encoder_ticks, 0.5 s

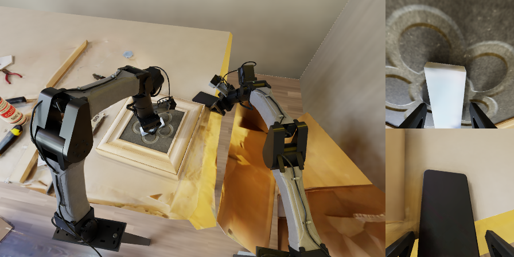R joints 17 163 148 -44 -35 -43, 578 -30 13, 23 67 -71, 94 -35 -2, 92. L joints -15 119 94 -66 1 35, 375 211 62, -4 1 -100, -77 -64 2, 56. Camera -2 -16 715, 52 8 -85, 16 -99 0
2247,3903,3736,1544,1653,1560,92,1875,3404,3119,1292,2054,2442,56

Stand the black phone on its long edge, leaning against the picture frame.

2249,3907,3740,1549,1649,1558,92,1876,3406,3103,1326,2055,2443,55
